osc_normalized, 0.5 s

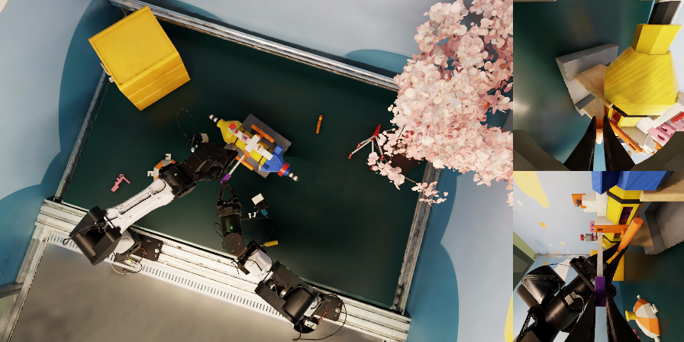R 262 55 159, 90 43 2, 1 1 -100, 14. L 360 66 118, 56 -47 -68, 67 -23 71, 12. Camera 173 -67 1404, 12 4 -99, 30 -95 0

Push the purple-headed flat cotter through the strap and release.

[0.031, -0.009, 0.000, 0.000, 0.000, 0.000, 1.00, 0.000, 0.000, 0.000, 0.000, 0.000, 0.000, 1.00]
